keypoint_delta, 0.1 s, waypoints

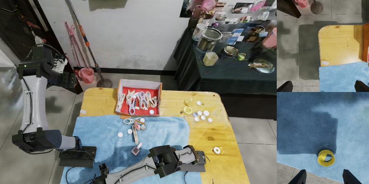R -111 872 2, 0 100 -1, 93 1 38, 56. L -349 611 461, 3 89 45, 100 -1 -6, 92. Camera 923, 2 83 55, 100 -3 0

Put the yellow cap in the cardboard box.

R500518498500502502508498506 L500500500
